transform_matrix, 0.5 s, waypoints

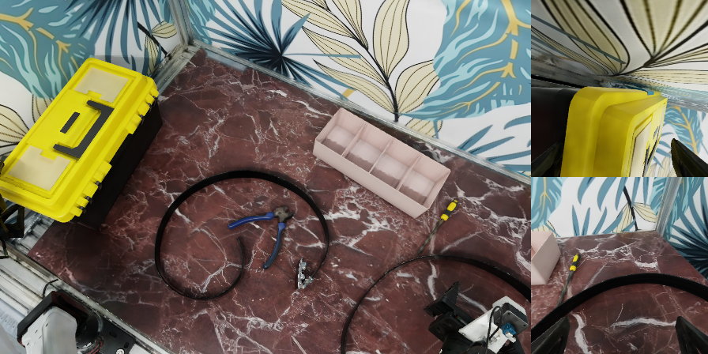R 385 -326 103, 91 -23 -33, -23 -97 5, 93. L 150 520 176, 72 48 -50, 45 21 87, 93. Camera 166 -20 748, 36 21 -91, 48 -88 -1
right matrix: 0.333 -0.231 0.914 0.385 -0.032 -0.972 -0.234 -0.326 0.942 0.048 -0.331 0.103; gripper: 0.093
left matrix: -0.522 0.452 0.723 0.150 0.851 0.215 0.479 0.520 0.061 0.866 -0.497 0.176; gripper: 0.093

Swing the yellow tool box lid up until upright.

left matrix: -0.315 0.615 0.723 0.160 0.866 -0.125 0.484 0.504 0.388 0.778 -0.494 0.228
